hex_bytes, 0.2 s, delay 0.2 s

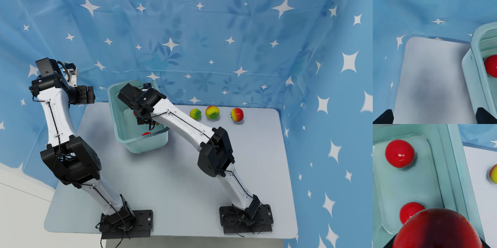R -145 719 477, -3 88 48, 99 -2 11, 68. L -429 667 533, -8 85 52, 99 3 10, 86. Camera 915, -2 85 52, 100 2 0

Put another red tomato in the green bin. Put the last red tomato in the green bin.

7DE78496880A7FF8015818047EC7F280A808802133
